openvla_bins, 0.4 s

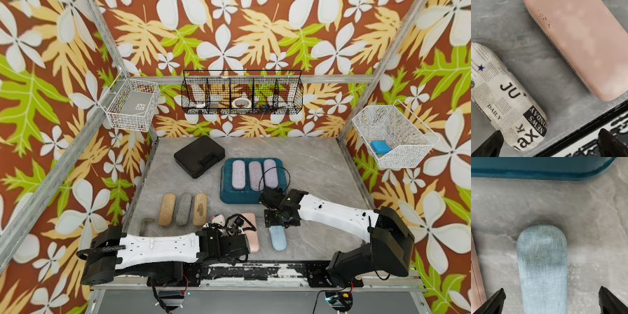R 183 264 802, 6 47 88, 100 -6 -4, 85. L -29 335 744, 16 28 95, 83 48 -29, 83. Camera 864, -1 -64 -77

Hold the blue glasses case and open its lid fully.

125 139 139 127 128 129 237 164 133 128 143 119 107 229
